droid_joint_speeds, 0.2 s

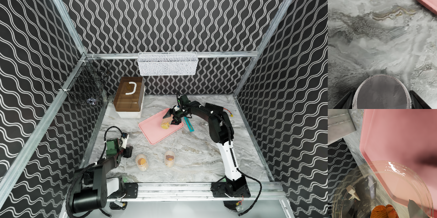R joints 28 137 108 -38 -50 50, 428 35 80, -9 81 -58, -29 -58 -76, 63. L joints 15 70 11 7 14 16, 256 305 15, 62 -13 -77, -20 -98 1, 64. Camera -120 53 893, 63 0 -78, -1 -100 -1

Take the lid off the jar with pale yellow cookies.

[0.00, 0.04, -0.01, 0.05, 0.02, 0.01, 0.46, 0.00, 0.00, 0.01, -0.01, 0.00, 0.00, 0.44]
